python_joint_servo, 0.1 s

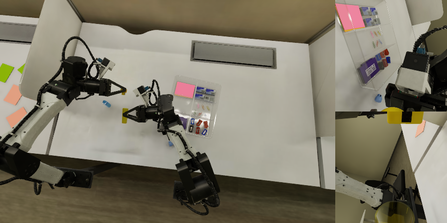R joints 28 110 61 38 -71 60, 317 35 199, -16 99 -6, 34 0 -94, 22. L joints -13 109 89 -27 63 -26, 414 59 231, 10 -94 -34, -31 -35 88, 25. Camera 199 -153 883, 21 2 -98, 11 -99 0
right.servo_j([0.480, 1.926, 1.060, 0.669, -1.246, 1.045])
right.gripper.move(0.022)
left.servo_j([-0.234, 1.903, 1.548, -0.470, 1.092, -0.448])
left.gripper.move(0.025)

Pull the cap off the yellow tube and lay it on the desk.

right.servo_j([0.480, 1.931, 1.060, 0.662, -1.247, 1.044])
right.gripper.move(0.011)
left.servo_j([-0.233, 1.902, 1.555, -0.470, 1.092, -0.451])
left.gripper.move(0.000)
